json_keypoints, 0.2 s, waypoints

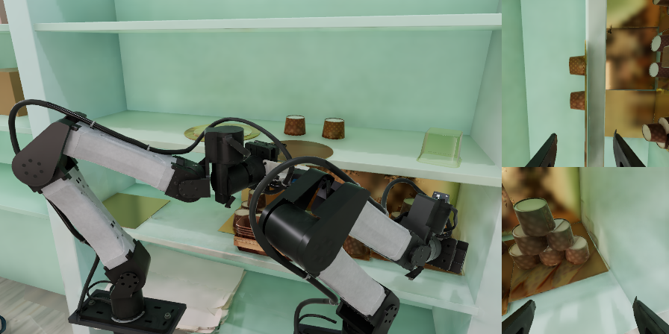R 240 -397 120, 82 -42 -39, -46 -89 1, 91. L 225 -50 304, 89 -46 0, 0 1 -100, 50. Camera -522 -154 553, 92 21 -34, 23 -97 0
{"right": {"points": [141.7, -346.3, 167.2, 264.9, -348.1, 119.4, 214.3, -446.3, 120.3]}, "left": {"points": [118.5, 5.2, 304.7, 225.4, -49.1, 269.5, 225.2, -50.0, 339.0]}}

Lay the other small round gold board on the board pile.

{"right": {"points": [141.6, -347.0, 168.5, 264.5, -348.5, 119.8, 213.7, -447.0, 120.9]}, "left": {"points": [119.5, 4.1, 306.1, 226.7, -49.7, 273.9, 226.5, -50.3, 338.3]}}
